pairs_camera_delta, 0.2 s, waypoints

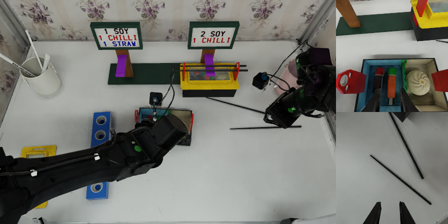R 299 13 672, -15 29 95, 74 -60 30, 24. L -33 31 692, 6 -36 93, 100 7 -3, 26. Camera 717, 0 -49 -87

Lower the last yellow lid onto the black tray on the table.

R: position x=+44 y=-28 z=+55 rotation rx=-1.0 ry=-11.0 rz=-20.5 grip=+1 | L: position x=-61 y=+9 z=-36 rotation rx=-7.2 ry=-4.7 rz=-0.4 grip=-1
